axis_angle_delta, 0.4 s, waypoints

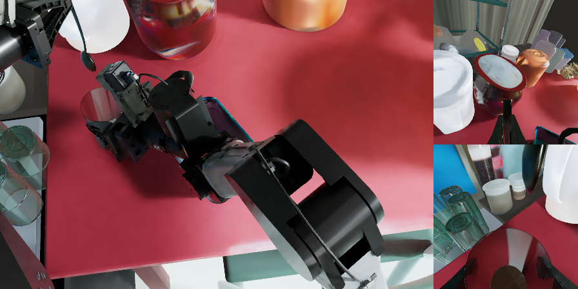R 454 182 84, 55 78 -29, 77 -61 -17, 66. L 521 195 268, 70 -66 -26, -62 -75 23, 8. Camera -4 -4 866, 43 2 -90, -11 -99 -8

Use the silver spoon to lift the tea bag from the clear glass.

right position: 1.4 0.8 -0.9; rotation: -0.39 -0.76 0.53 11.0; gripper: 2.6
left position: -1.2 1.8 -4.2; rotation: -0.90 0.43 -0.07 7.0; gripper: 0.0
